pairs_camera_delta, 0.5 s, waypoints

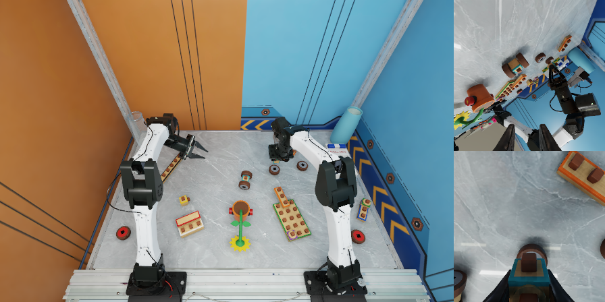R 230 36 1005, -3 40 92, 100 -2 4, 31. L -96 13 901, 82 37 44, 39 -92 3, 26. Camera 871, -1 -65 -76

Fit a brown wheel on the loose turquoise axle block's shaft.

R: position x=+5 y=+14 z=-2 rotation rx=-3.2 ry=+1.4 rz=-0.3 grip=-31 | L: position x=+0 y=+0 z=+0 rotation rx=+0.1 ry=+0.0 rz=+0.0 grip=+1
